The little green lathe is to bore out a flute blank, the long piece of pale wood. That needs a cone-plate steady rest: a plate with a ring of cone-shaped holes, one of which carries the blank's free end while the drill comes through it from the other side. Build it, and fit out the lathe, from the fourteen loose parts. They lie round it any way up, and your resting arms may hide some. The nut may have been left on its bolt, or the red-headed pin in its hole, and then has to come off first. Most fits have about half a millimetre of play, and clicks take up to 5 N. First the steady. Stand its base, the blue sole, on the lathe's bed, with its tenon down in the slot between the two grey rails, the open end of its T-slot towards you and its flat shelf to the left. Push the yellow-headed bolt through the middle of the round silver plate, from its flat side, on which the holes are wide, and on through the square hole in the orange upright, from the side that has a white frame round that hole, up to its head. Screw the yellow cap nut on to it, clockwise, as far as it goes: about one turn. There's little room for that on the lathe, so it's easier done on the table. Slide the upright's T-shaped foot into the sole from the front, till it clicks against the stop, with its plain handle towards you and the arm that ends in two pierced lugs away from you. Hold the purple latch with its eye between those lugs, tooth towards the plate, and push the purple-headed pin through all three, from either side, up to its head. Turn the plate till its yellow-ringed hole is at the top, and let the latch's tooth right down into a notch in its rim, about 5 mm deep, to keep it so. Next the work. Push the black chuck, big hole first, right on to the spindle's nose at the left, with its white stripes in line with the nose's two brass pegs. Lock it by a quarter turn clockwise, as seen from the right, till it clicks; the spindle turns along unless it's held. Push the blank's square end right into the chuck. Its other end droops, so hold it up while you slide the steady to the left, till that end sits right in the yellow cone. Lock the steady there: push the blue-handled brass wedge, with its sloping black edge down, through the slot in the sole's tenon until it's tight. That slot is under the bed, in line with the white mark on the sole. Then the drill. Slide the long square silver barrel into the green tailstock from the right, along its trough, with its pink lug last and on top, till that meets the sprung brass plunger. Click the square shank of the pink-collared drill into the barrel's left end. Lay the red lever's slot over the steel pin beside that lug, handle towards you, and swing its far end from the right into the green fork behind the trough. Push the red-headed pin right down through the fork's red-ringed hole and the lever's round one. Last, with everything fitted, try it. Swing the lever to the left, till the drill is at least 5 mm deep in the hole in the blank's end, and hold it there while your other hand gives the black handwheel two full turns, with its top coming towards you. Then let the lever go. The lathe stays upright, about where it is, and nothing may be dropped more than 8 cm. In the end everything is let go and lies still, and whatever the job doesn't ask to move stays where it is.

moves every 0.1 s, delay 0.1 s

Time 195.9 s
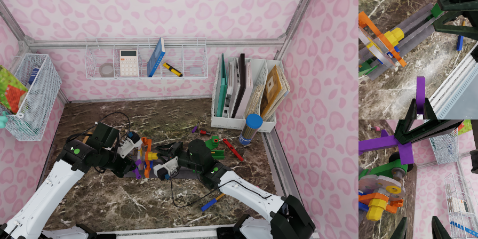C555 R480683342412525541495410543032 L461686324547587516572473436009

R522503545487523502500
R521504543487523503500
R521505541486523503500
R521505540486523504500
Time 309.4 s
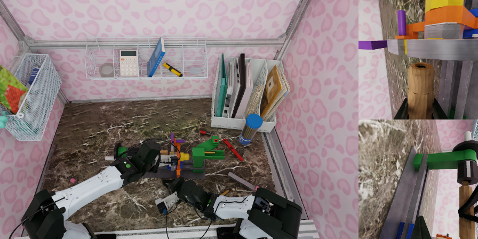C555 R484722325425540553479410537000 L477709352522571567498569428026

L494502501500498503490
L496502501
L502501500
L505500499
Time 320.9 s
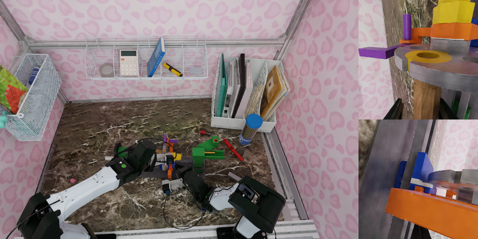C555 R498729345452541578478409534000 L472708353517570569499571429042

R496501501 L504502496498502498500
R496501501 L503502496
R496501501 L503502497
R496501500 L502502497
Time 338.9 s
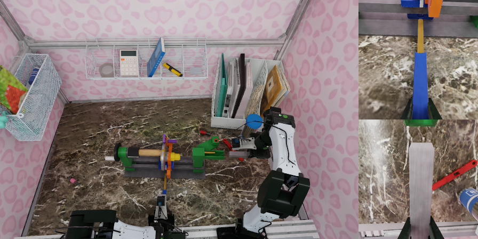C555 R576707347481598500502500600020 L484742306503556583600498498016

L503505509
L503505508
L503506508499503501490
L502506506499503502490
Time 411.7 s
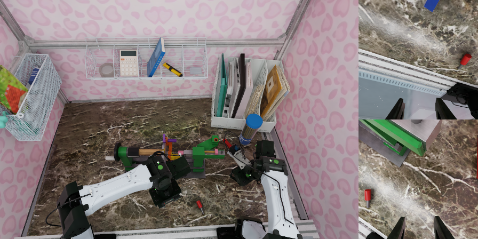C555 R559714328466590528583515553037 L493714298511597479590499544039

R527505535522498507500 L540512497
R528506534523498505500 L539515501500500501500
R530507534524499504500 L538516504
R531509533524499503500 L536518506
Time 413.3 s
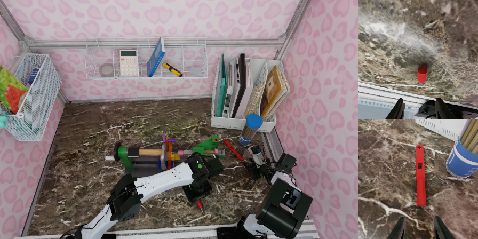C555 R581735351461564566586501550037 L521732306510597479591500542039

R497502510506498503500 L505510501
R497501508505498503500 L504508500
R498498506505498502500 L503506500
R498497505504498502500 L502504499
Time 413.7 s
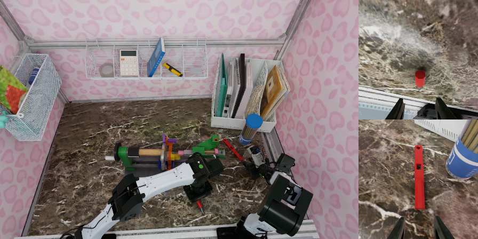C555 R581736352460562568586500551037 L522734306510597479591500542039

R497497505504498502500 L502504499
R497497504503498503500 L502504499
R497498503502498503500 L501504499
R498499502 L501503499
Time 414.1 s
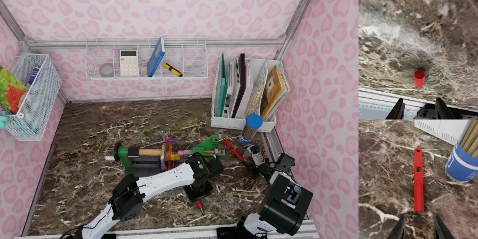C555 R581736353459560568586500551037 L522734307510597479591500542039

R500498502 L501502499
R501498502
R502498502
R502498502
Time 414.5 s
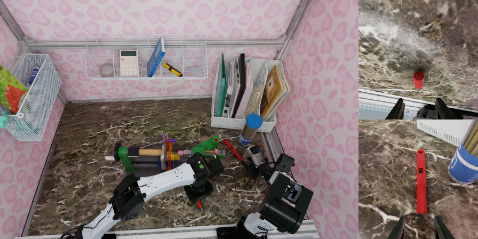C555 R580736353457559568585502552037 L522735306510597478591500541039

R502498502
R502499501
hold
hold
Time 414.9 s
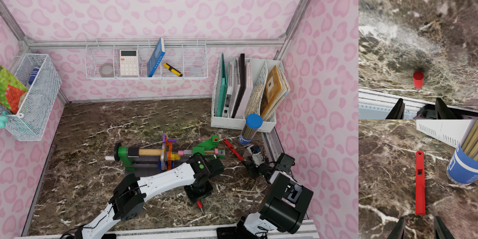C555 R580736354457559569585501552037 L522735306510597478591500541039

hold
R498508505 L499509498499500500500
R496513510500500499500 L500516496498501500500
R495516513 L499522495
R498512509 L499518496
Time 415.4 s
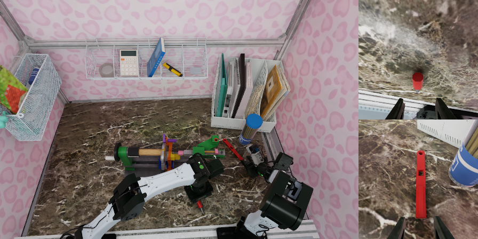C555 R579738355456559568584502554037 L523736306511597477591500541039

R500510507501503498500 L500517496
R500510506500503498500 L501514496
R497513504 L500514495
R497514503 L499515494
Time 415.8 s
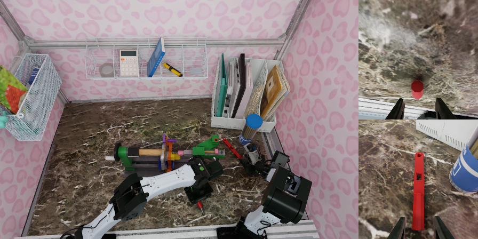C555 R578740359456558569584500554037 L523740306511597477591500541039

R499511501 L499512494
R499510501 L499512494
R498510501 L499513494
R498510500 L498513494
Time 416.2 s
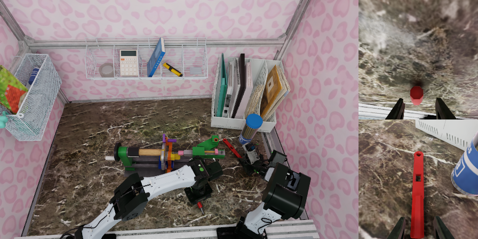C555 R578742360457558569585500553037 L523742306511597477591499541039

R498510499 L498513494
R499509498 L498511494
R498508497 L499509494
R498507497 L498507494
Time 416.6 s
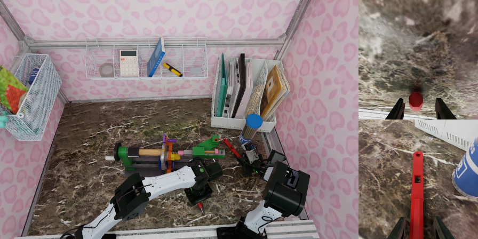C555 R577743361457558569585500553037 L523744306511597477591499541039

R499507496 L498507493
R499507496 L497506493
R499507495 L497506493
R499506496 L498505494
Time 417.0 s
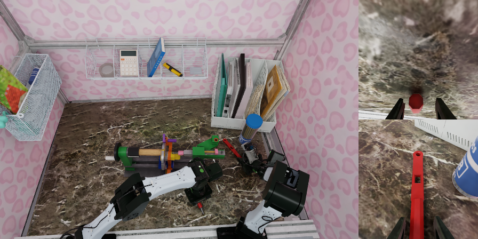C555 R577744361457558569585500553037 L523745306511597477591499541039

R500504498 L499502497
hold
hold
R500502499
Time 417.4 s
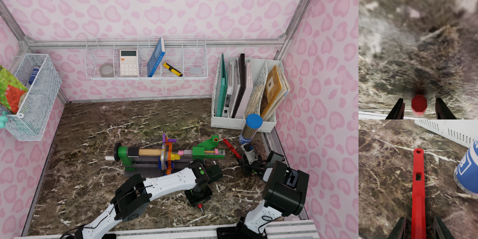C555 R577744361458559569585500552037 L523745304510597476591500540039

R500502498
R500502499
R500502498
R500502499
R500502499
R500502499
R500501499
R500502499499500500462 L499501500500500500462
R500501499499500500462 L499501499500500500462
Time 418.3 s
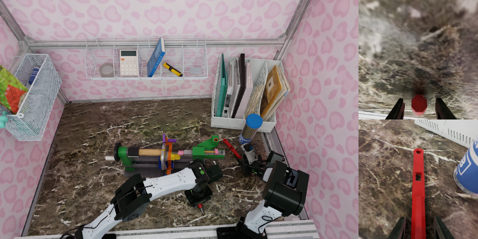C555 R577744361458558569585500552027 L524745304511597476591499541028

R500501499500500500483 L496501498499500502483
R500501499500500500485 L495501499499500502485
R500501499500500500485 L495501499499500503485
R500501499499500500484 L495501498499500503485
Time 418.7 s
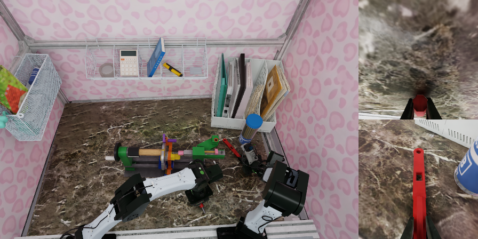C555 R577744361458558569585500552016 L524745305512596477591498541016

L496501498
L496501499
L496501499
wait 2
L502501501
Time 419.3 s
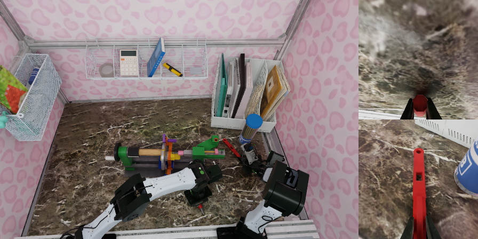C555 R577744361458558569585500552016 L522745304510596475591501541016

L503501501
L502501501
L502501501
L502500501
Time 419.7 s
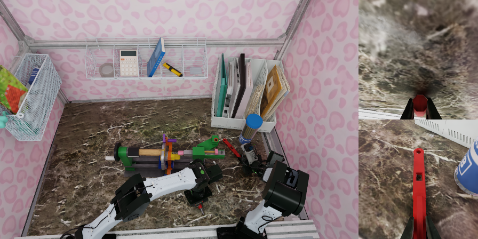C555 R577744361458558569585500552016 L522745304509596475591502541016

L502501501
L502501501
L502501501
L503486501
L503472501
L495460500503504495490
L487449500505507490490
L481443499507509487490
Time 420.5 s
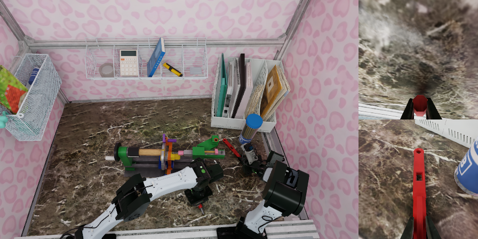C555 R577744361458559569585500552016 L521744303507596474591504540016

L487431503510512481490
L494426509513514477490
L498440511512512479490
L497444514513513480490
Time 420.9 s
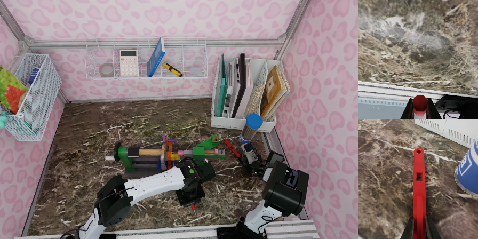C555 R577744361458559569585500552016 L514730301513596477595494531016

L496446516514514481490
L498452514513512483490
L500446517515513481490
L501444519516515480490
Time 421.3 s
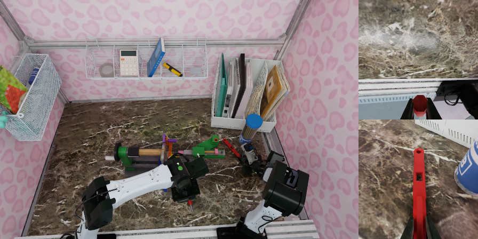C555 R577744361458559569585500552016 L512720303522596483596482520016

L502441523518517480490
L503439527520517479490
L507439529522517479490
L510437531523517478490
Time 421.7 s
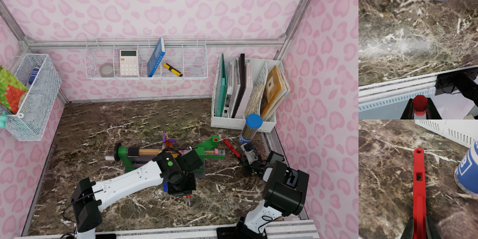C555 R577744361458559569585500552016 L510712308530595489595471505016

R500486497 L515436534525518477490
R499472494 L517435536526518476490
R493460496500500498490 L518439535526516478490
R487451502501499495490 L518441532525514479490
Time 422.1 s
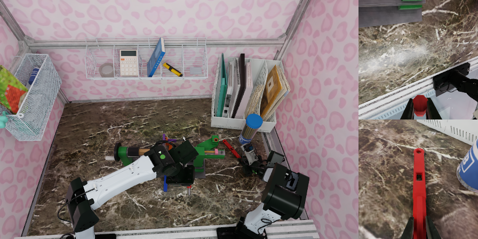C555 R576742358458561567586502552016 L512704316539592497591461486016

R484449509502499494490 L517443529524513481490
R481449510501502494490 L518444529524512481490
R482451508499506495490 L518445531524512481490
R484453507498509495490 L518447531524511482490
